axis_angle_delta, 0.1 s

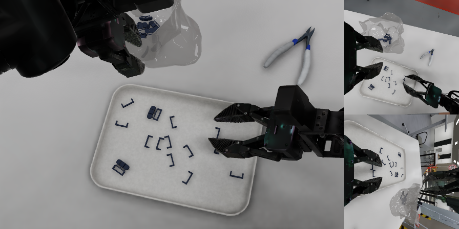R 447 -23 42, 22 83 -51, 97 -26 0, 37. L 543 113 159, 18 -26 -95, -98 -16 -14, 36. Camera 152 -6 852, 37 8 -92, 3 -100 -7

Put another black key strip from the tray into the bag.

right position: -0.1 0.3 0.6; rotation: 0.75 -0.42 -0.51 0.2; gripper: 3.7
left position: -1.2 -0.1 -1.7; rotation: 0.60 0.11 -0.79 5.4; gripper: 3.7
